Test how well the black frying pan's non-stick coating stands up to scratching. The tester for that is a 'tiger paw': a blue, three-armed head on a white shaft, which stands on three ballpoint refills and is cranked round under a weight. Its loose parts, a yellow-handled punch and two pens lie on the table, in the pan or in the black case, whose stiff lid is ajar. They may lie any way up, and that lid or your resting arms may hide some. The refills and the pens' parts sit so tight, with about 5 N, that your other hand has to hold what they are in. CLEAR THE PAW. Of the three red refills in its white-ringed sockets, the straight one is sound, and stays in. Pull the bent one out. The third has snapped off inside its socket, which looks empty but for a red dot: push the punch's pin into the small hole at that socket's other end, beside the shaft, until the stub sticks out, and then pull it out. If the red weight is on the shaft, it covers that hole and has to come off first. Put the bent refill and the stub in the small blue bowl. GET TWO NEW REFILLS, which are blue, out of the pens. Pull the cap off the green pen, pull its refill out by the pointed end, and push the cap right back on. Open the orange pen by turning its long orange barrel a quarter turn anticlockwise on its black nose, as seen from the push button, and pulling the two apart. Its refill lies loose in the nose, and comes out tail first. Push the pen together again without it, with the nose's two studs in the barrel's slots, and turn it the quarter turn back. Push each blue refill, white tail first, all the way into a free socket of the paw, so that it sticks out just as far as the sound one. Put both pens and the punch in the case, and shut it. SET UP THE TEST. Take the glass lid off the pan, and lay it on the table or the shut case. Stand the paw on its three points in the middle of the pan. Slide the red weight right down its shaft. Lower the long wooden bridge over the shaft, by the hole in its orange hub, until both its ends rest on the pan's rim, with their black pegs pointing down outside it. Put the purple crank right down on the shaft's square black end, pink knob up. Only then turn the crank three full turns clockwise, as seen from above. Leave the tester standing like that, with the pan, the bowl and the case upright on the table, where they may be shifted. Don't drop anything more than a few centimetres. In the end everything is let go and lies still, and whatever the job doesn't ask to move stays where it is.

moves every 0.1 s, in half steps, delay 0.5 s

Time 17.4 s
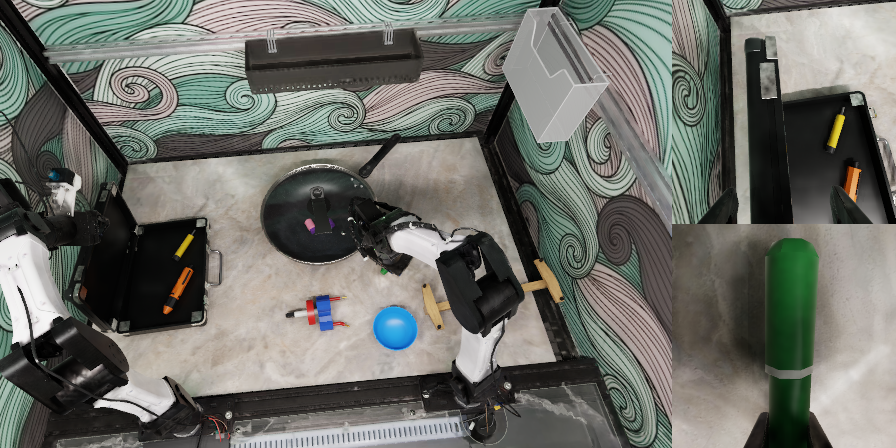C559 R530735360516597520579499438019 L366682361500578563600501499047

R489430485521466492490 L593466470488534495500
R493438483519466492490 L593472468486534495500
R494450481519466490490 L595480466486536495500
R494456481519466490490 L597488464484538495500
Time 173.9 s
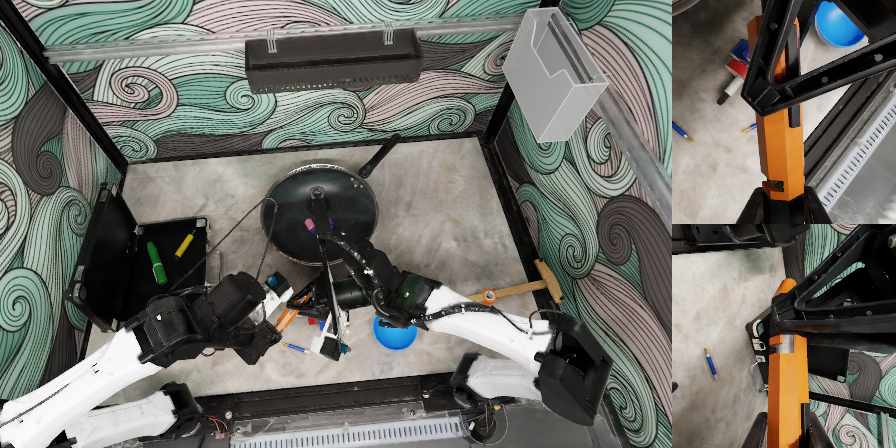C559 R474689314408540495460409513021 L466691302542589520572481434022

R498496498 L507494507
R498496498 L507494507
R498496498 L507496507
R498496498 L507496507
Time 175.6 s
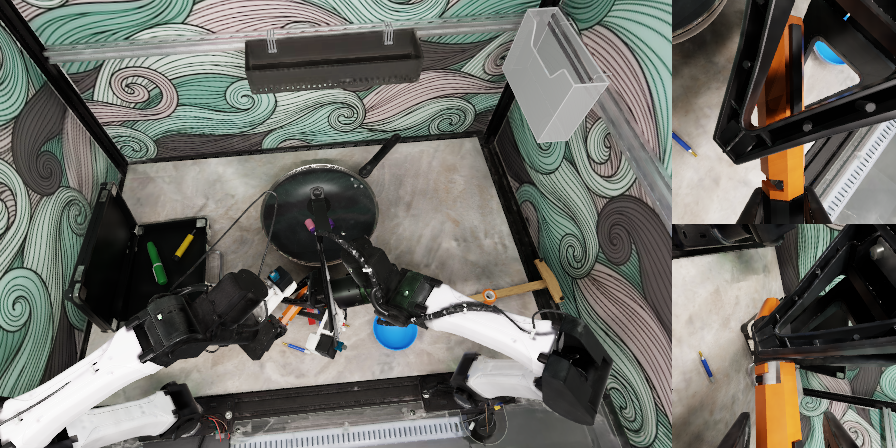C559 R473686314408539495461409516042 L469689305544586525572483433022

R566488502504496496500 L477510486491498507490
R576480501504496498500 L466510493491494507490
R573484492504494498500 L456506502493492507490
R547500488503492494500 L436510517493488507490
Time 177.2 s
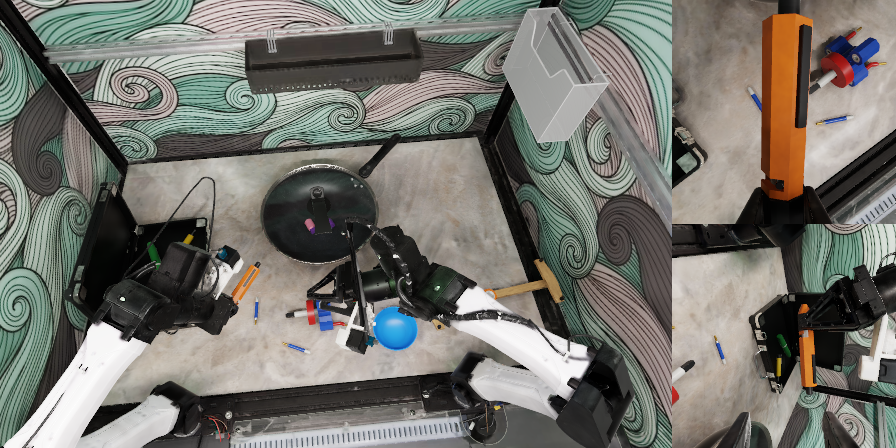C559 R485682315409540495459410513042 L442694317527591530587490452022

L433538526492494503490
L450532522494496501490
L456536520496498502490
L454542524496496502490
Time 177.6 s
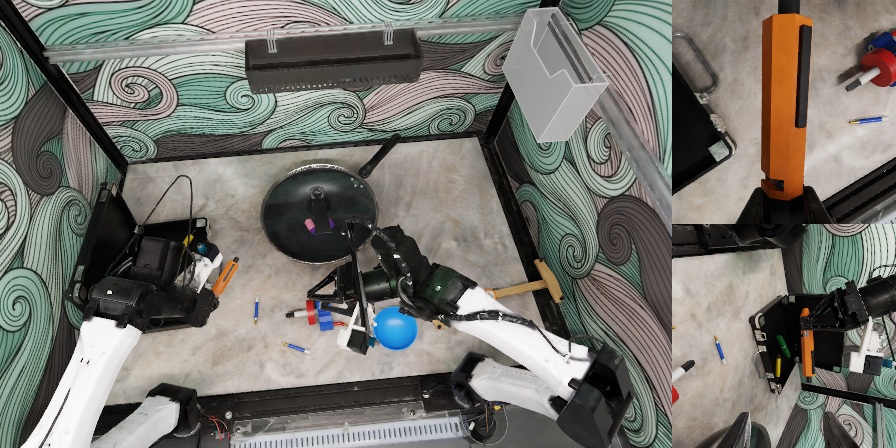C559 R486682315409540494459409513042 L429698321520593531591494459022

L441550529494492501490
L454546522494496501490
L458552520498498502490
L458560520498496502490
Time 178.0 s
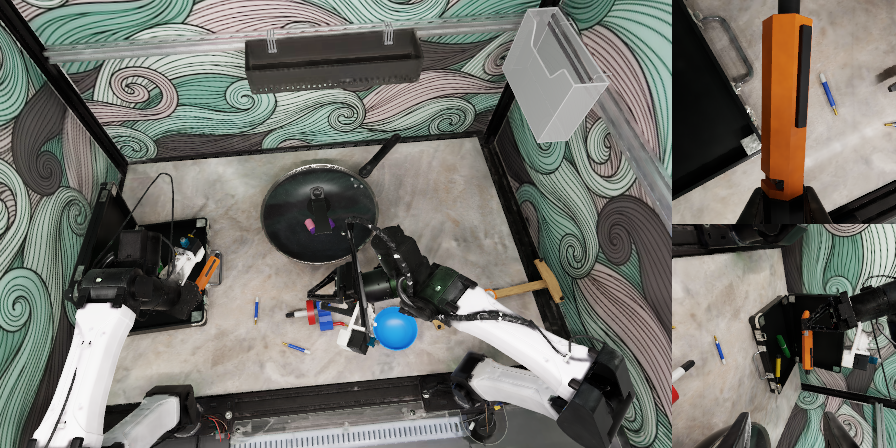C559 R486682315409540494459409513042 L420701326515594530594496465022

L448574524496492502490
L460562519498494502490
L464564519500496502490
L464568521502496502490
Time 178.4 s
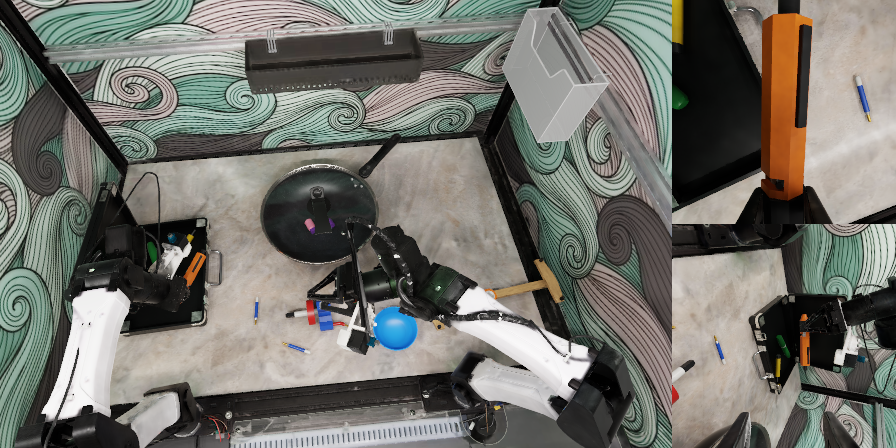C559 R486682315409540494459409513042 L411706330511595530596498471022

L456582522498492502490
L467568515498494502490
L475566512
L481564508502498502490
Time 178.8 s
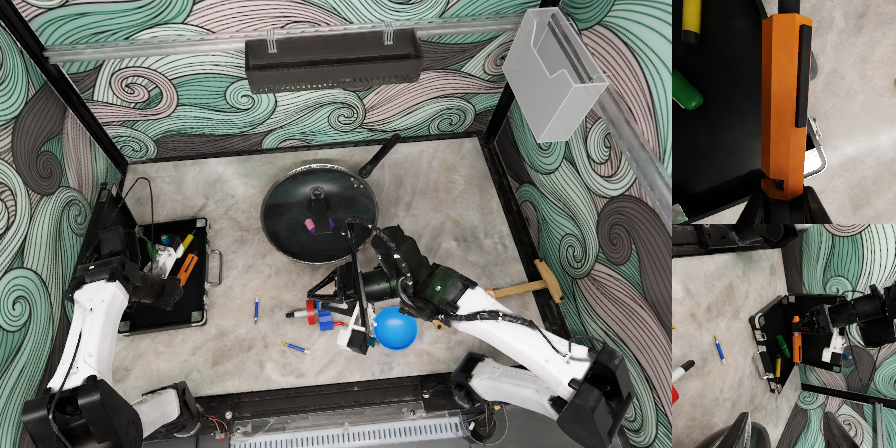C559 R486682315409540494459409513042 L403715334508595529597499476022

L484570505
L490558501
L496548500
L500544498
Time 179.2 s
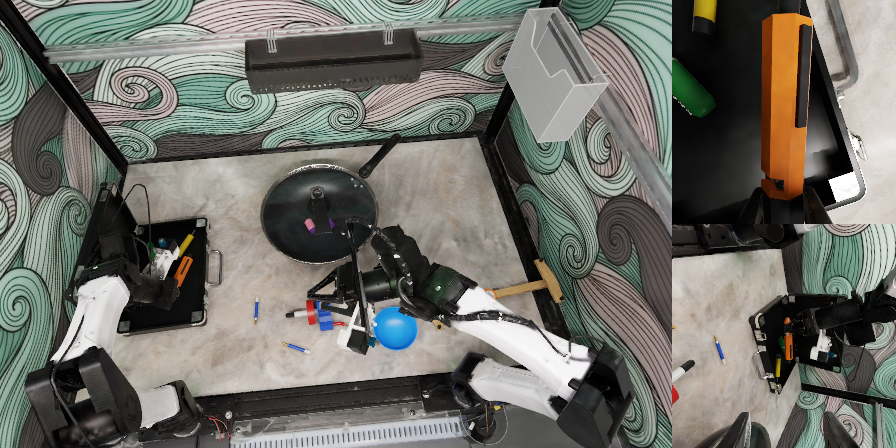C559 R486682315409540494459410513042 L397724337506595529598501480022

L503546492
L503546488
L503540488
L503534488
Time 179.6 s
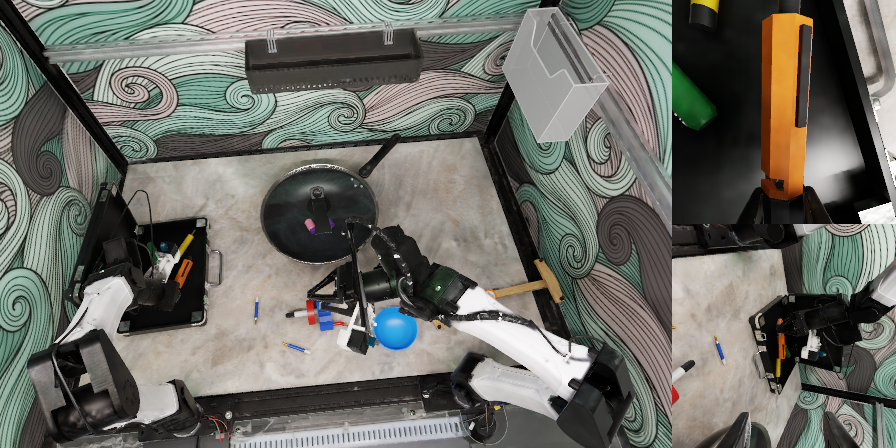C559 R486682315409540494459410513042 L395731338504595530598501480022

L505534486
L505534484
L506536482494498497490
L506532482494498497490
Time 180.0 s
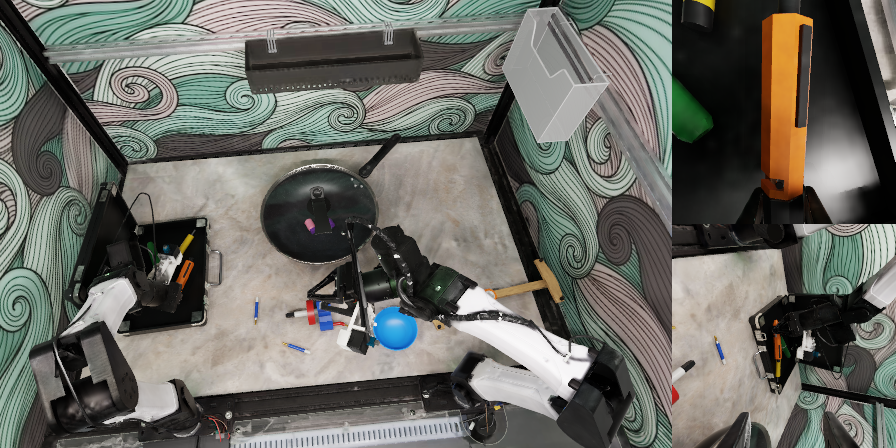C559 R486682315409540494459410513042 L395735339504595530598502480022

L506528482494498497490
L508524483494498496514
L508524483494500496514
L510524481492500495513
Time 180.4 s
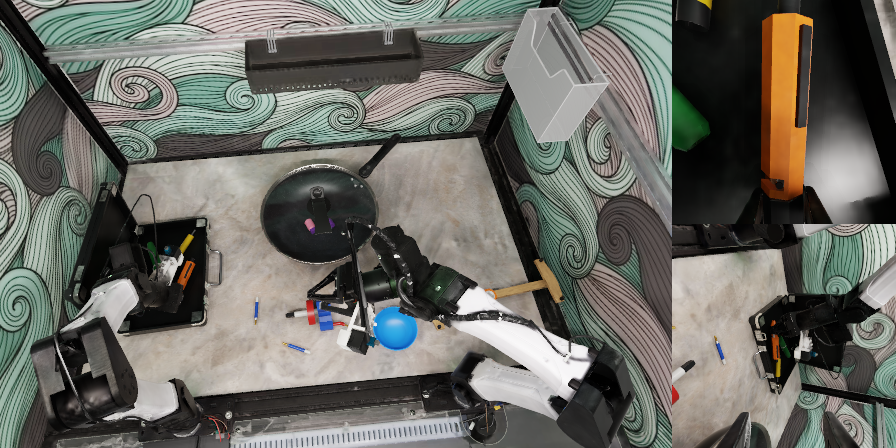C559 R486682315409540494459410513042 L395737339504595531598503480022

L510524479492500495500
L510520481492498495500
L507512487494498496500
L503504494
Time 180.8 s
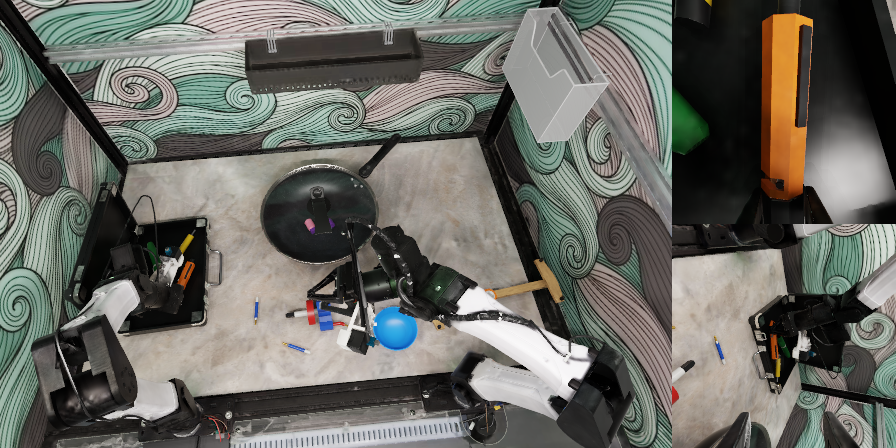C559 R485682315409540495460409513042 L394738340503595532598504480034

hold
hold
hold
hold
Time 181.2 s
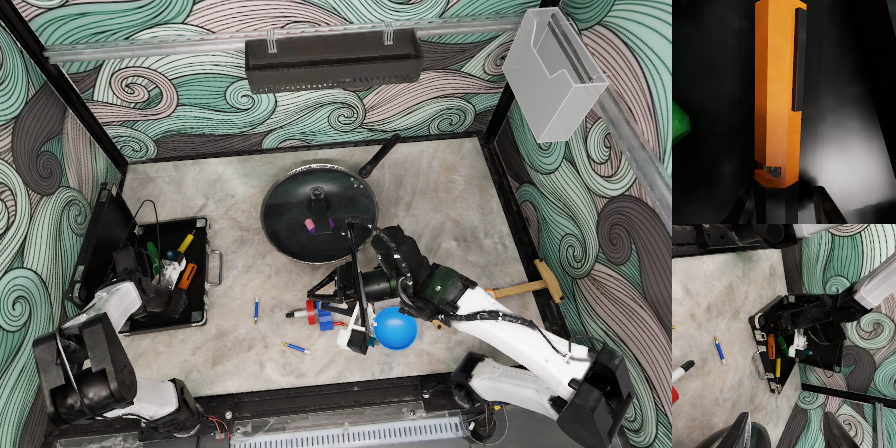C559 R485682315409540495459409513042 L395741337504596529598502480035

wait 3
R513492507498504502500 L502488498
R527484514496508504500 L500478496
R546472524491512507500 L505456492500504500510
R560464525487514511500 L509436493504506502510
R566462524483512511500 L510418497508508505506
R545474508483506509500 L508434503508508505500
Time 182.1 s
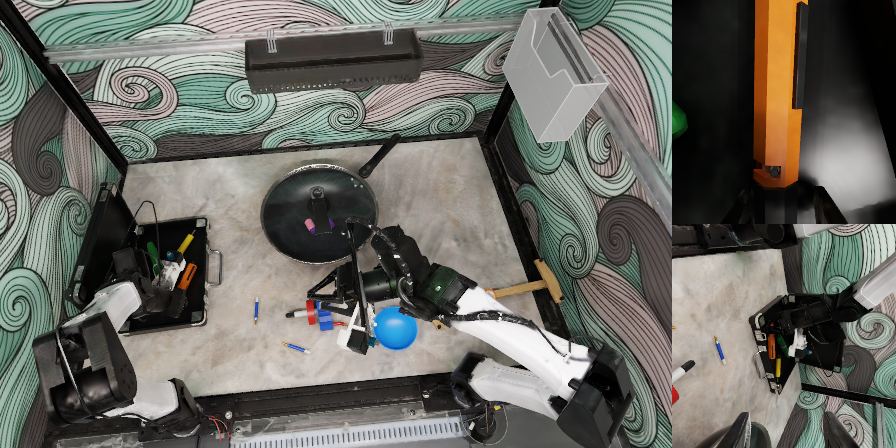C559 R486682316409540495460409513042 L395741337504596529598501481035

R544472504483504509500 L524436500508514505500
R549464508483504511500 L543436496507520507500
R563452517483508513500 L556422497509526509500
R543456510487504511500 L538432503511520509500
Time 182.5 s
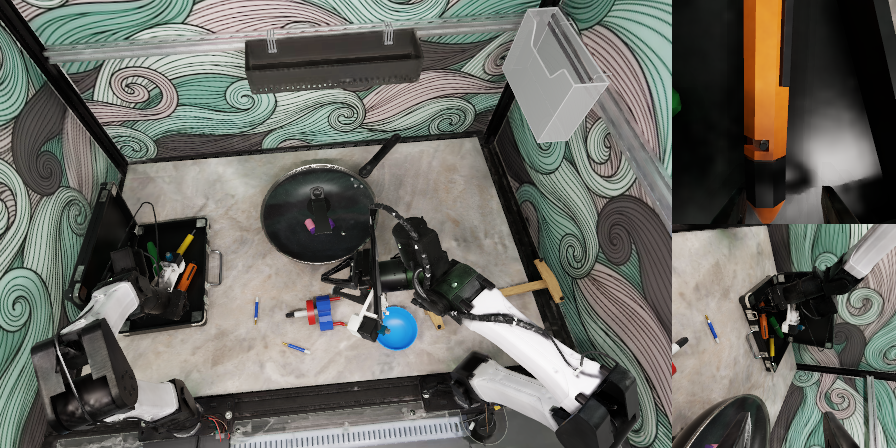C559 R496676324406534507468407520042 L396734335505596527598500481044

R527462494489498509500 L540440501511520509500
R517470487491494507500 L551446496509524511500
R521470494491498507500 L565438496511530513500
R514472495496498506500 L574440498515532515500
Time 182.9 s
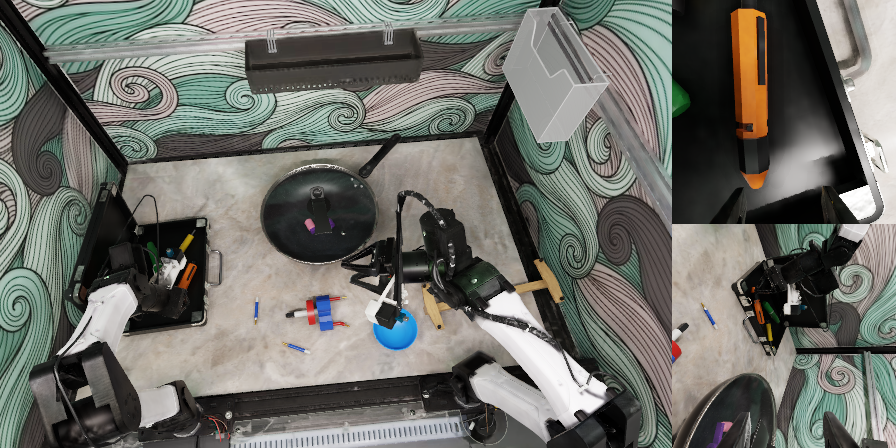C559 R505672330406530514475408530042 L403726333507596529596501472045

R505478488498496504500 L572448498517530515500
R499484486498494504500 L565460496515526513500
R499484488498494504500 L564470498515524513500
R499484488498494502500 L568478502517526513500
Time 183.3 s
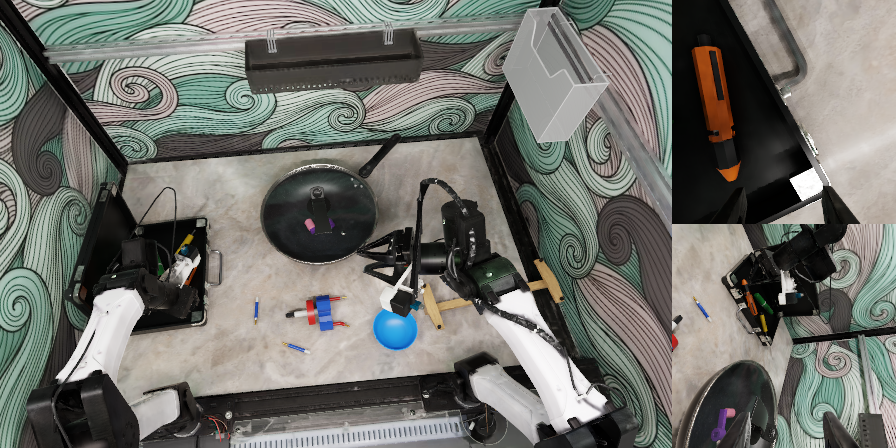C559 R509670331405528515478408533042 L412721332509595529591504460045

R499486490 L566480504519524512500
R499488492 L566482506521524512500
R498494496 L569486510523524510500
L567488510521524510500
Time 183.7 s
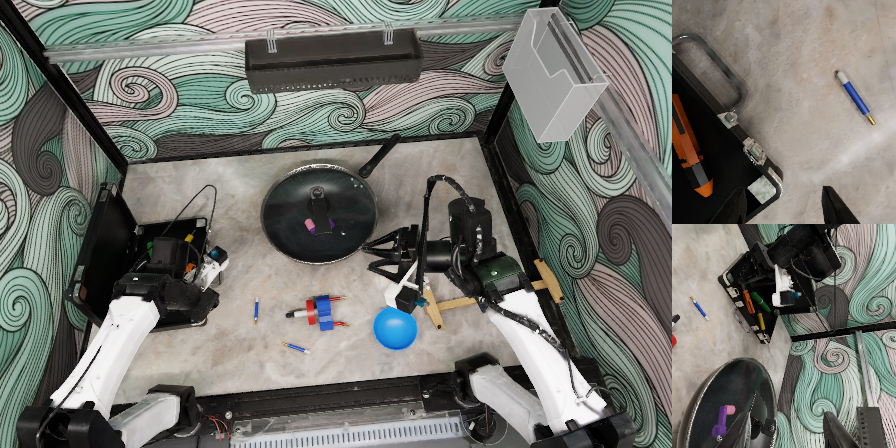C559 R510669331405527514479408534042 L425717330510595531582509443045

L569490510521524510500
L573492510521524510500
L571486512521524508500
L577480517524524506500
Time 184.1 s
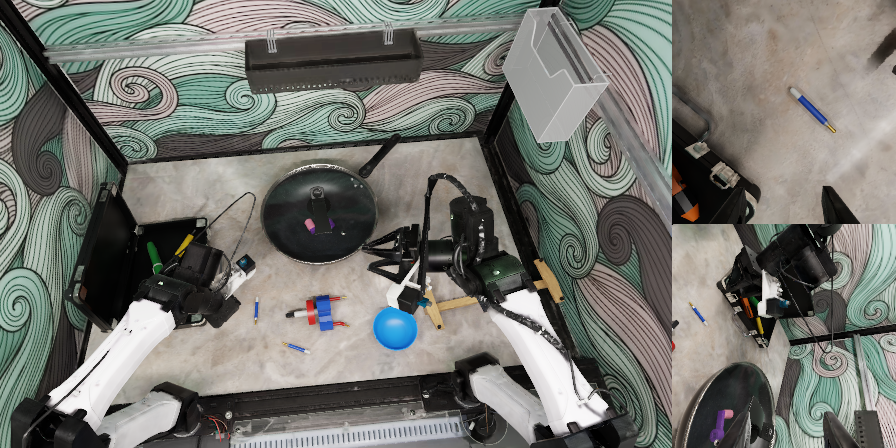C559 R509667329404527512479409535042 L439717327512594532567516428045

L583472519524526506500
L582466521524526504500
L586468521526526502500
L587472519526528502500
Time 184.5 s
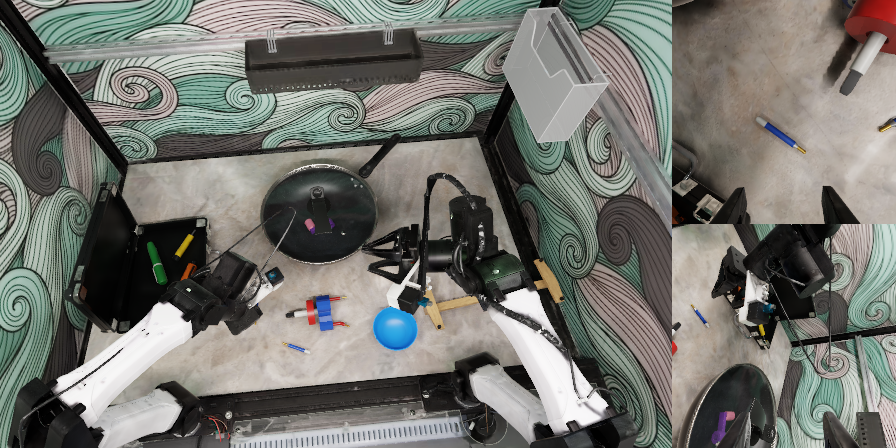C559 R509667329404527512479409535042 L450719325512594533555521419045

L585476515524528502500
L579478517522526502500
L571478520522522500500
L563478519520520500500
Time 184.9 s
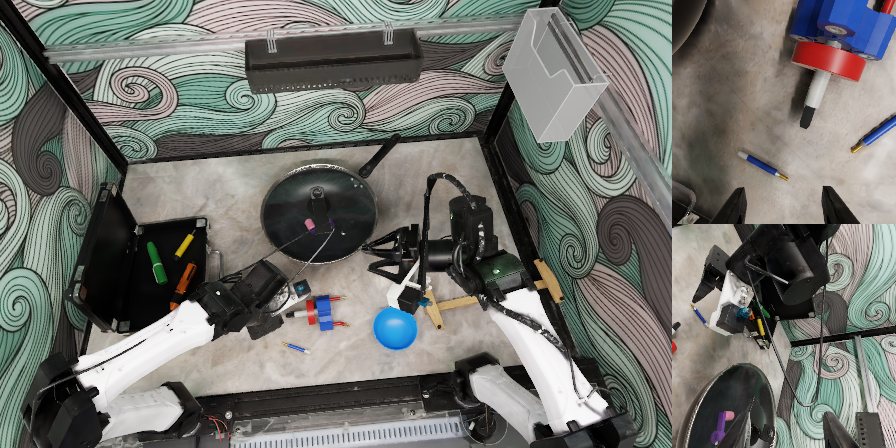C559 R509667329404527512479409535042 L461719324513593534541526413045

L555478519520518498500
L549476518518516498500
L542476520518514496500
L540476520516512495500
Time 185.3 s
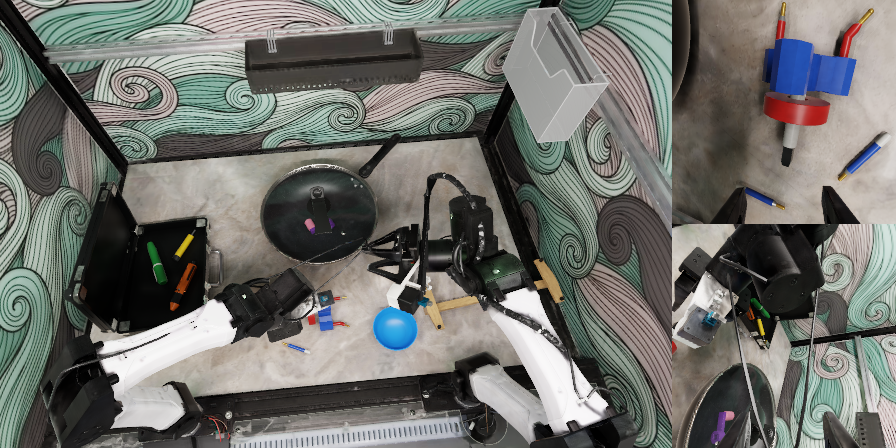C559 R509667329404527512479409535042 L472720322515592536527531409045

L539476517516510495500
L539476517516510495500
L539476517516510495500
L533476517514508495500
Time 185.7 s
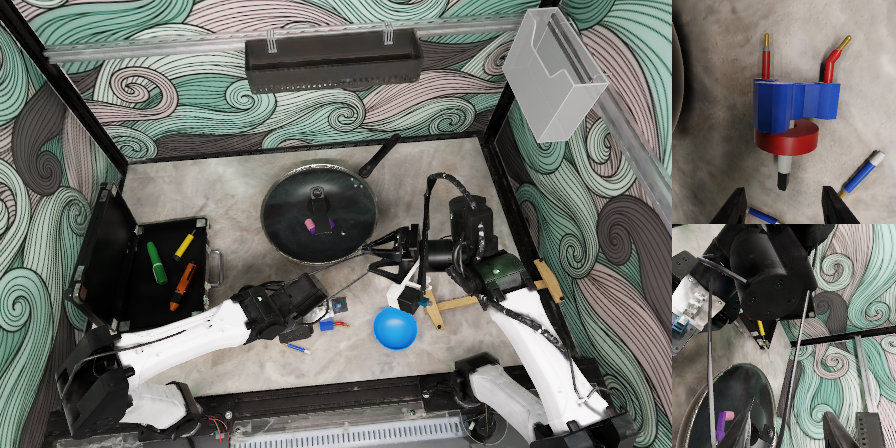C559 R509667329404527512479409535042 L477721322516592537518534408045

L529474519514506495500
L523474518514504495500
L521472518514502495500
L521474516512502495500
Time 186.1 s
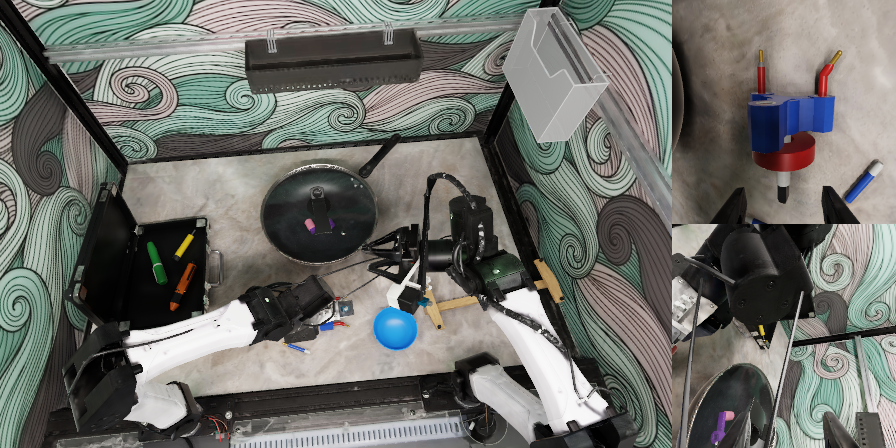C559 R509667329404527512479409535042 L480721322517591537514535407045

L521474516512502495500
L517478515510502495500
L509488511508502497500
L503494506
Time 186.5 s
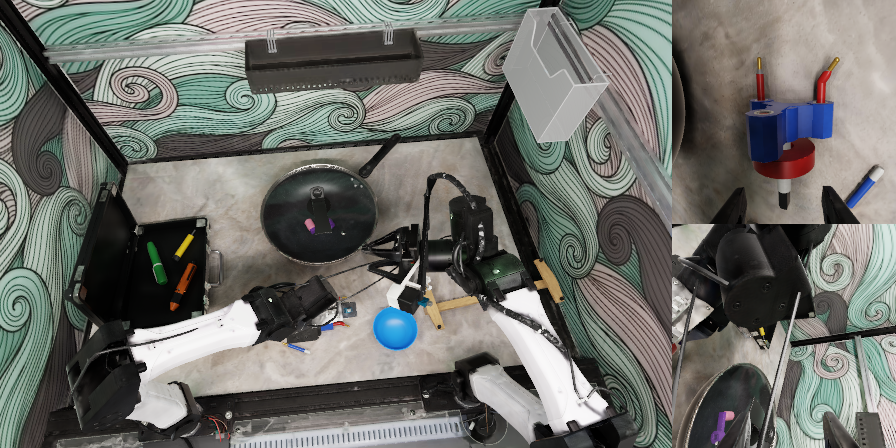C559 R509667329404527512479409535042 L481721322517591538513536408045

hold
hold
hold
hold
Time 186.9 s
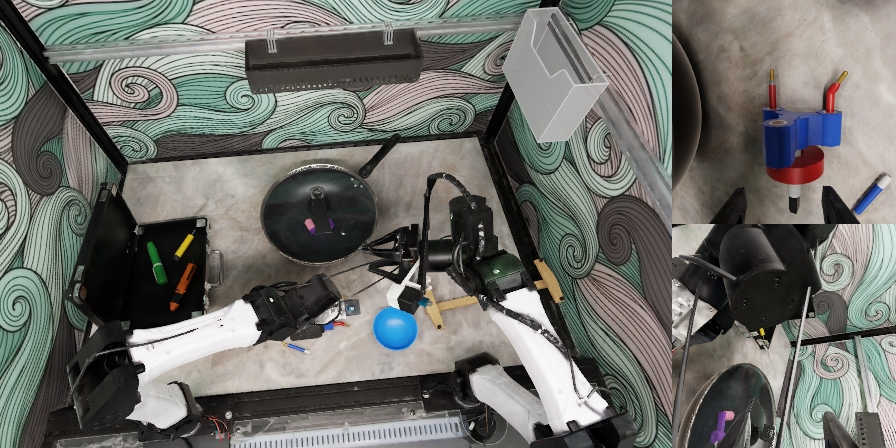C559 R509667329404527512479409535042 L483719324519589542513540409045

hold
hold
hold
L504512502
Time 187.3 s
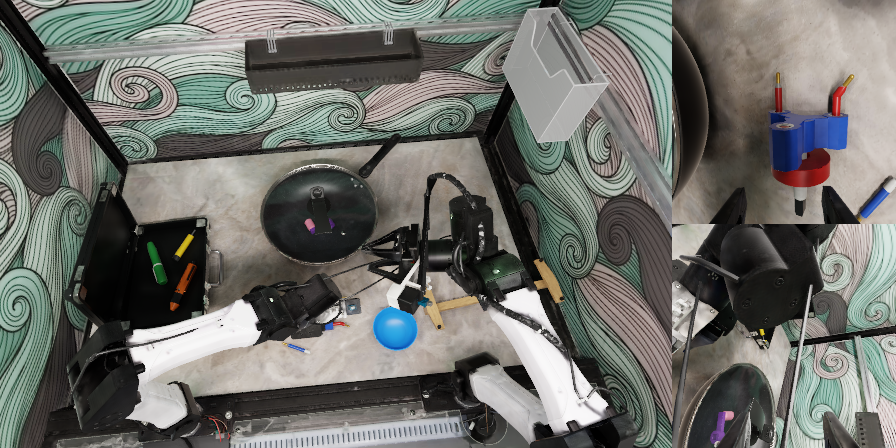C559 R509667329404527512479409535042 L484718325520588543512541410045

L509524509500502498500
L513536513
L511548515
L507552511
L505546510
L501538510498502500500
L499534508
L497536506
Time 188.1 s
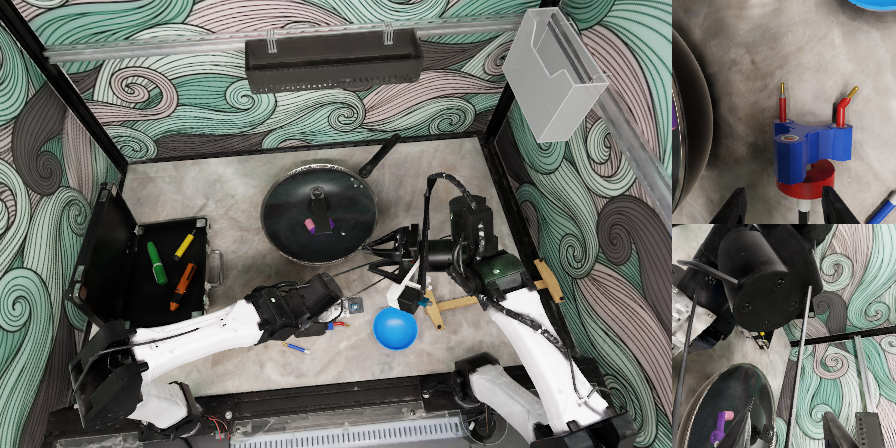C559 R509667329404527512479409535042 L486720326522587544512542410045

L499536506
L499538506
L496534504494500503500
L494528499494500503500
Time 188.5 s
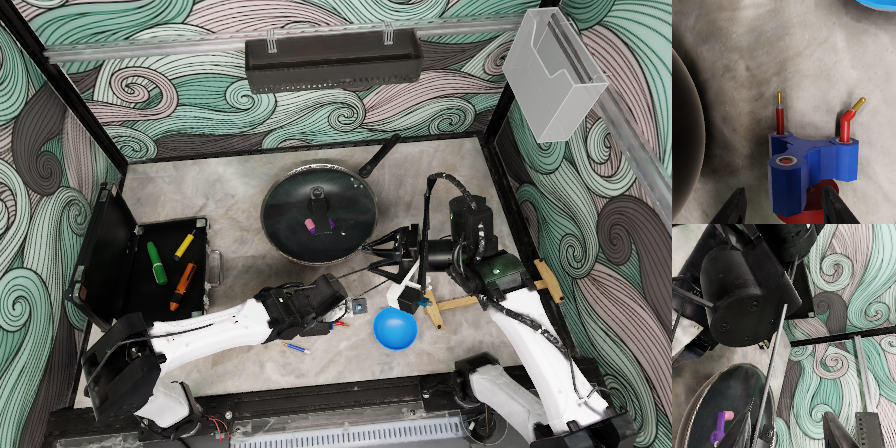C559 R509667329404527512479409535042 L488724328523586545511543411045

L492524497494500503500
L492522495494500503500
L490522495494500503500
L490522495494500503500
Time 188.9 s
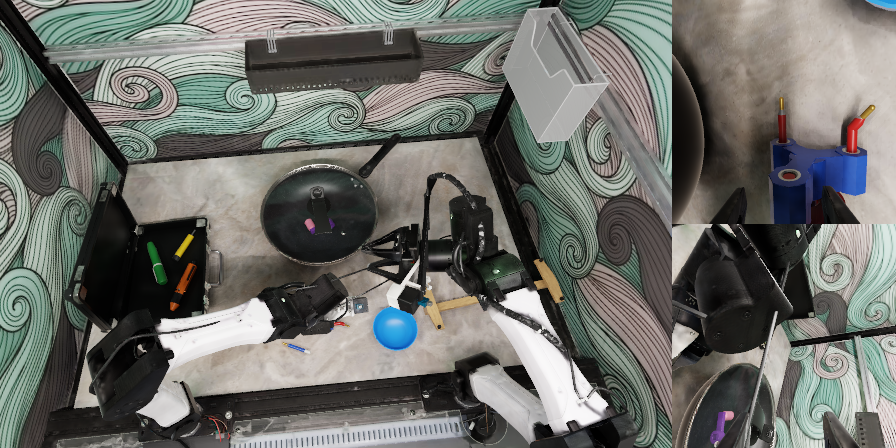C559 R509667329404527512479409535042 L489726330523586545511544411045

L490520495
L494516496
L498508498
hold
hold
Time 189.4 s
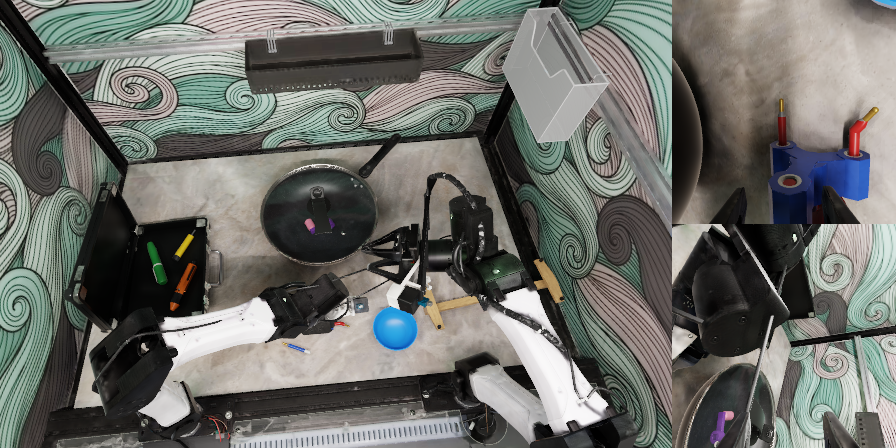C559 R509667329404527512479409535042 L488727330523587545511543411045

hold
L498500500500500500460
L498500500500500500460
L500500498500500500475
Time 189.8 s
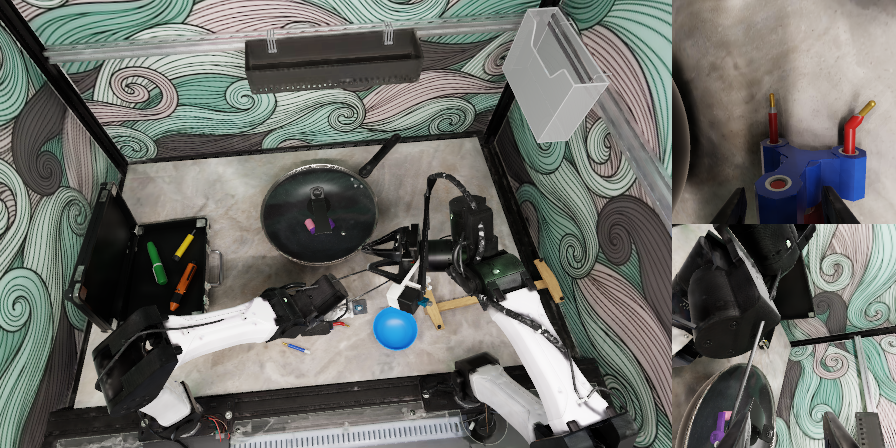C559 R509667329404527512479409535042 L488729329522588543511542410045

L498500498500500500475
L498500498500500500475
hold
hold
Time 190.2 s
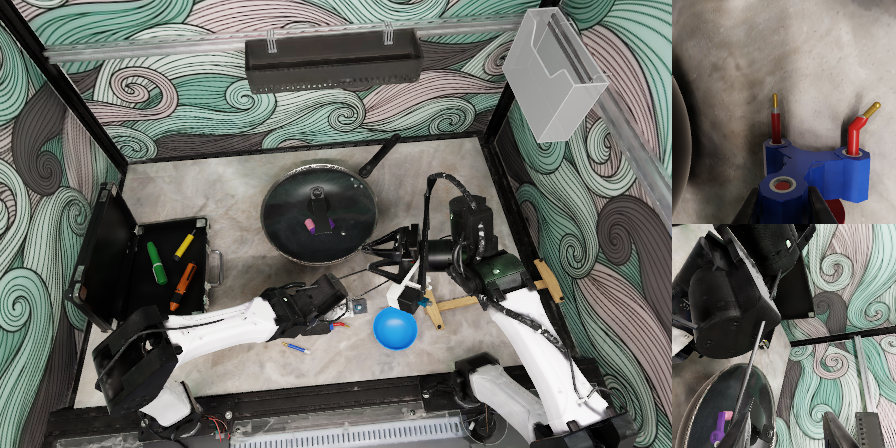C559 R509667329404527512479409535042 L488729329522587543511542410026

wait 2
L498488498
L498476498
L495448494498496500490
L491420489496494498490
L491412487496492496490
L491386487497486488490
L497364490500480478490
L497354486500476474490
L492354481494470471490
L486360477486466471490
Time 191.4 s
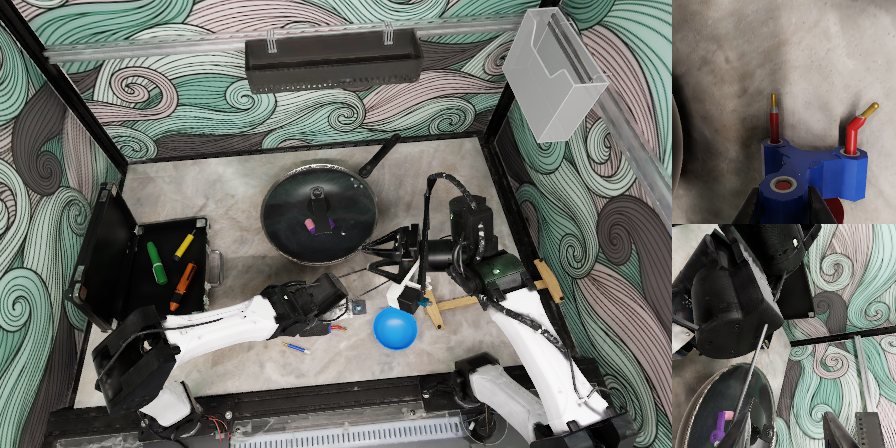C559 R509667329404527512479409535042 L485728326517591537509536407026

L488388479488472475490
L487402483484470475490
L487410485480468472490
L493416493474464470490
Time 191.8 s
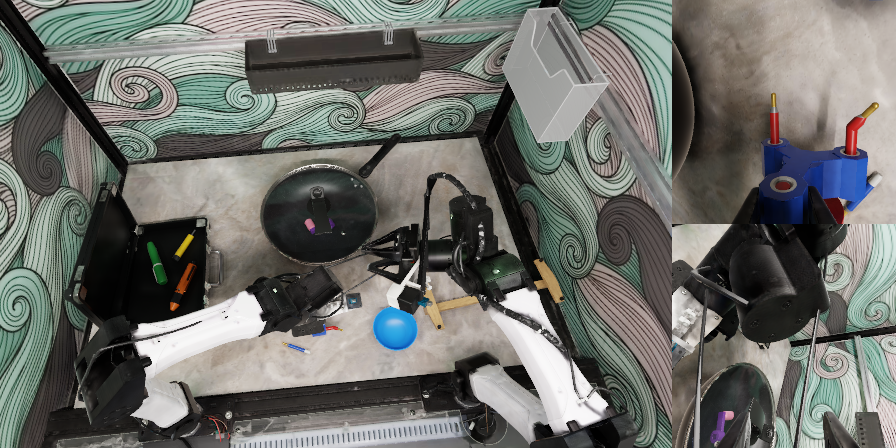C559 R509667329404527512479409535042 L483714323519592535520531407026

L500420498473464466490
L506430501469466465490
L508442501467468467490
L512450501462468471490
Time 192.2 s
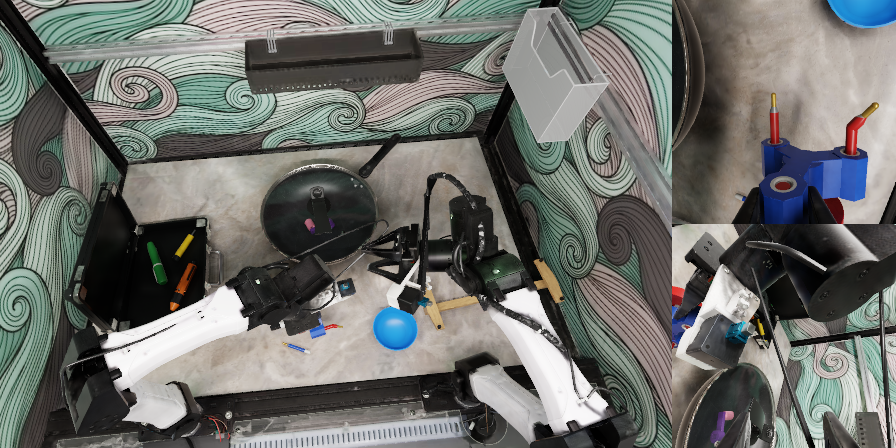C559 R509667329404527512479409535042 L481705320520594526535518408026

L516458503460470474490
R498502500500502502500 L516460501458470478490
R496504498500504502500 L514458499458470478490
R486516495498516504500 L510452497456470480490
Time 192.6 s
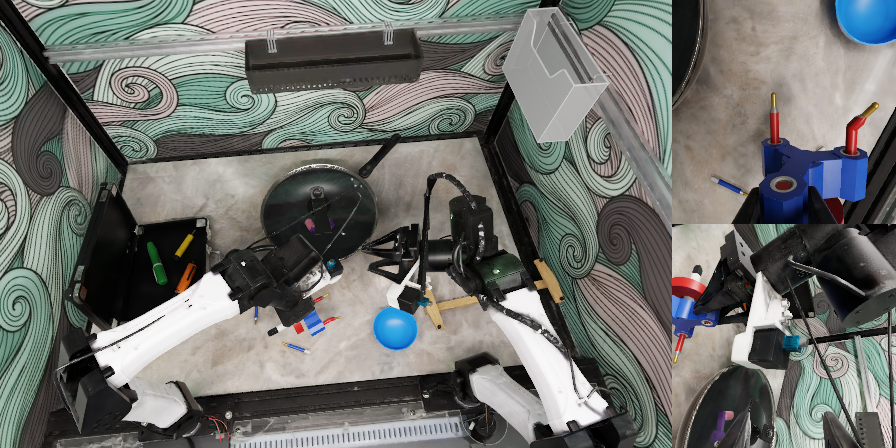C559 R509667329404527512479409535042 L478700322527595514555497416026

R479532488496528504500 L507450493455470482490
R469544485492540505500 L505450490453470484490
R468540497491552507500 L501452486453470486490
R469538509489560511500 L500456482451468486490
